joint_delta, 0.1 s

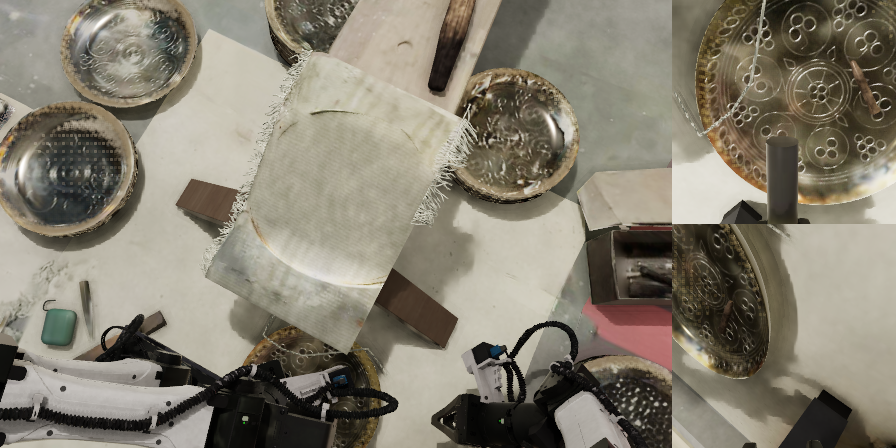R joints -22 108 41 -56 -20 -44, 141 -193 135, -34 51 -79, 17 -79 -59, 22. L joints -74 64 31 -50 -7 -29, 67 43 193, 15 -7 -99, -69 -72 -5, 11. Camera 155 2 1039, 20 10 -98, 47 -88 0

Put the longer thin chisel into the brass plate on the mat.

R500500500500500500501 L474550475627477535489
